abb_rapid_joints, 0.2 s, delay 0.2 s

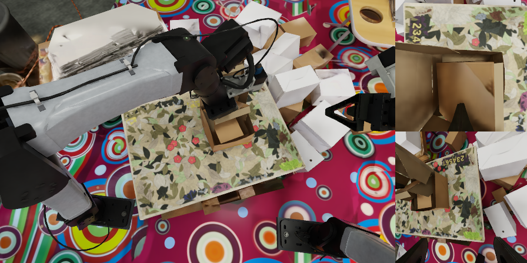R joints -12 74 71 -69 -33 -20, 275 -276 218, 35 48 -80, 30 -87 -39, 79. L joints -46 109 96 -56 7 18, 296 -24 149, 16 -34 -93, -91 -42 0, 0. Camera 52 12 613, 34 5 -94, 11 -99 -2
T_ROB_R: MoveAbsJ [-12.4,74.5,71.0,-69.5,-33.1,-20.3], vmax, fine, tool0;
T_ROB_R: g_MoveTo 79.4;
T_ROB_L: MoveAbsJ [-45.9,109.3,95.8,-55.6,7.1,18.1], vmax, fine, tool0;
T_ROB_L: g_MoveTo 0.0;

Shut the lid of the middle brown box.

T_ROB_R: g_MoveTo 80.5;
T_ROB_L: MoveAbsJ [-50.4,105.7,83.7,-46.3,5.2,12.4], vmax, fine, tool0;
